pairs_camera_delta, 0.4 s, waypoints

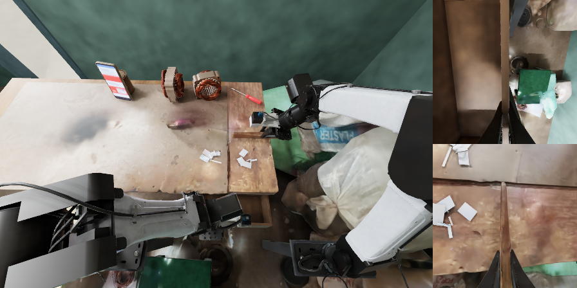R 172 -37 627, -48 34 81, -1 -92 38, 17. L 2 268 578, 21 50 84, -2 86 -51, 8. Camera 563, 0 -46 -89

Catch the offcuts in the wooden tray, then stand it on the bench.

R: position x=+4 y=+10 z=+2 rotation rx=-2.1 ry=+2.7 rz=-1.3 grip=-17 | L: position x=+21 y=-14 z=-6 rotation rx=+2.6 ry=+4.1 rz=-2.1 grip=-8
